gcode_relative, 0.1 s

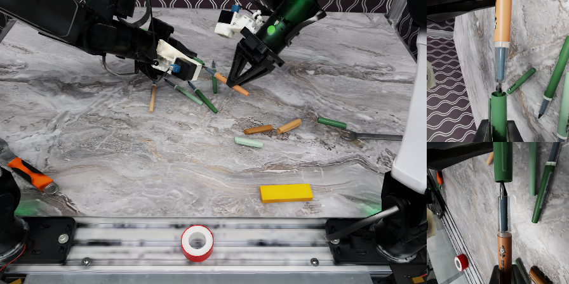R 281 -58 98, -30 62 -72, 55 -51 -66, 10. L 353 34 97, 41 -74 -53, -43 35 -83, 15. Camera -195 -3 489, 64 -3 -77, -1 -100 3

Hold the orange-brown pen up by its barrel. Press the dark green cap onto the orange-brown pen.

T1 G91 G1 X0.0 Y0.0 Z0.0 A0.0 B0.0 C0.0 S0.0
T2 G91 G1 X-3.6 Y-3.7 Z-0.2 A0.3 B-0.2 C-0.3 S0.0
